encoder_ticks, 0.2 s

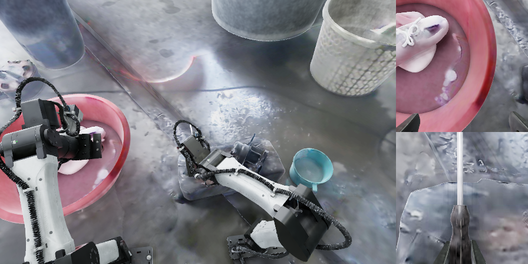R joints 39 78 54 -39 15 31, 276 -63 134, 50 7 -86, 9 -100 -3, 20. L joints 13 77 98 -84 6 12, 275 272 316, 46 0 -89, -2 -100 0, 94. Camera -96 -39 907, 55 -4 -84, -11 -99 -3
2490,2934,2662,1603,2220,2396,20,2191,2924,3160,1092,2118,2187,94

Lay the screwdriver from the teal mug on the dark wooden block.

2494,2942,2643,1610,2240,2404,0,2191,2924,3160,1092,2118,2187,94
